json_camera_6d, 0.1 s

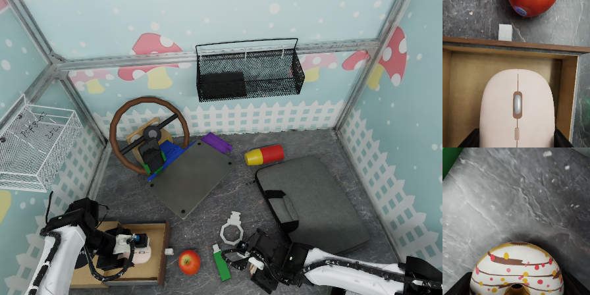R 130 394 759, -22 52 83, 51 -66 55, 71. L -277 326 721, 40 56 72, 7 77 -63, 57. Camera 861, -3 -64 -77
{"right": {"position": [0.130, 0.394, 0.759], "rotation": [-0.831, -0.543, 0.118, 0.511, -0.663, 0.548], "gripper": 0.071}, "left": {"position": [-0.277, 0.326, 0.721], "rotation": [0.913, -0.307, -0.268, 0.072, 0.769, -0.635], "gripper": 0.057}}

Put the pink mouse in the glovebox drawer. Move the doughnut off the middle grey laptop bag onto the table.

{"right": {"position": [0.124, 0.392, 0.762], "rotation": [-0.823, -0.559, 0.101, 0.518, -0.665, 0.539], "gripper": 0.064}, "left": {"position": [-0.269, 0.346, 0.729], "rotation": [0.901, -0.285, -0.328, 0.010, 0.769, -0.639], "gripper": 0.051}}
